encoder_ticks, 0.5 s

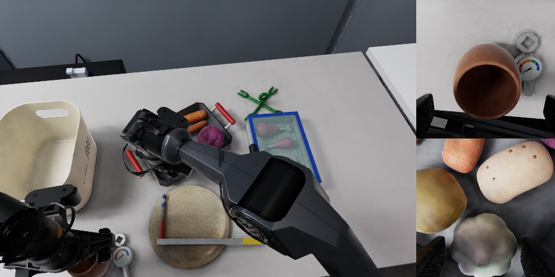R joints 52 139 -113 -12 62 88, 387 33 31, 24 -5 -97, -62 -78 -12, 67. L joints -40 79 -43 1 61 -37, 173 193 102, -1 2 -100, 7 -100 -2, 99. Camera 60 -30 639, 53 -7 -85, -14 -99 0
2637,3626,764,1913,2751,3050,67,1593,2948,1559,2065,2739,1629,99

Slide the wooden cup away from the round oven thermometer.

2635,3597,724,1922,2812,3031,66,1600,2997,1609,2071,2637,1631,100
